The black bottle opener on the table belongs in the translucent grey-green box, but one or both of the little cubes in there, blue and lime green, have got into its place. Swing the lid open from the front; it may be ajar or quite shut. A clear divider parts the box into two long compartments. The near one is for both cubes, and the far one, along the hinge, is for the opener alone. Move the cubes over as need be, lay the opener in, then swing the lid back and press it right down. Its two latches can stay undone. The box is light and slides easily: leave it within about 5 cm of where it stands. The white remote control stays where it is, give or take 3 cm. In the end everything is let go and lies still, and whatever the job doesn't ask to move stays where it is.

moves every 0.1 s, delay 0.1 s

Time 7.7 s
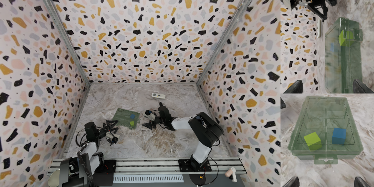C548 R507704355415548523527502596073 L460694343574527561493594467069

R495505503 L510517514500502500500
R491510505 L511521519
R489512506 L508517523504499501500
R488512508 L503501524510497502500
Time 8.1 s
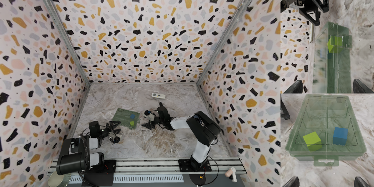C548 R505707356415549522526502596073 L464702344578531555492591459069

R488509509501501501500 L501494524510497502500
R488505509 L500488524510496501500
R488503508 L500490521507497501500
R489501507 L500488514504497500500
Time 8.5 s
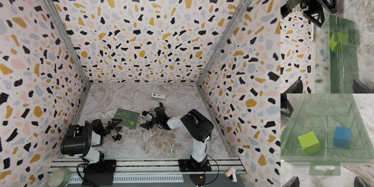C548 R502710357415549521525502597073 L466703350577529556491593464069

R490502506 L499483510502497500500
R494501505 L499475509501497500500
R498501504 L499473508
R500500504 L499480506497497499500
